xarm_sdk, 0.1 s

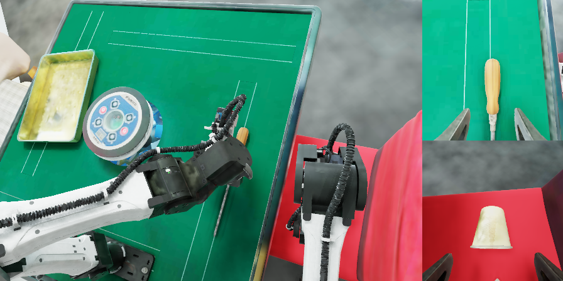R 356 -201 85, 67 -6 -74, -8 -100 1, 89. L 304 8 344, 56 0 -83, 0 -100 0, 51. Camera 173 -168 956, 22 34 -91, 29 -92 -27
right.set_servo_cartesian([355.8, -201.4, 85.0, 178.9, -42.7, -3.6])
right.set_gripper_position(806)
left.set_servo_cartesian([303.9, 8.1, 343.7, 180.0, -34.3, -0.2])
left.set_gripper_position(460)

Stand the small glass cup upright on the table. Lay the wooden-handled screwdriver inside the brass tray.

right.set_servo_cartesian([363.5, -198.7, 85.6, 180.0, -44.0, -4.0])
right.set_gripper_position(813)
left.set_servo_cartesian([304.4, 8.9, 339.6, 180.2, -34.5, 0.0])
left.set_gripper_position(452)
